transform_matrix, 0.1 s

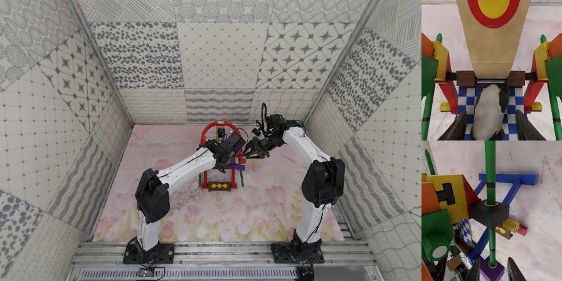R 372 -117 180, -1 71 -71, -1 -71 -71, 31. L 366 8 191, 62 0 -79, 0 -100 0, 56. Camera -118 57 881, 64 -1 -77, 0 -100 0
right matrix: 1.000 -0.014 -0.015 0.372 0.000 -0.708 0.706 -0.117 -0.020 -0.706 -0.708 0.180; gripper: 0.031
left matrix: 0.787 -0.003 0.617 0.366 0.000 -1.000 -0.005 0.008 0.617 0.004 -0.787 0.191; gripper: 0.056

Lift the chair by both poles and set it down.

left matrix: 0.787 -0.003 0.617 0.360 0.000 -1.000 -0.004 0.010 0.617 0.003 -0.787 0.205; gripper: 0.057
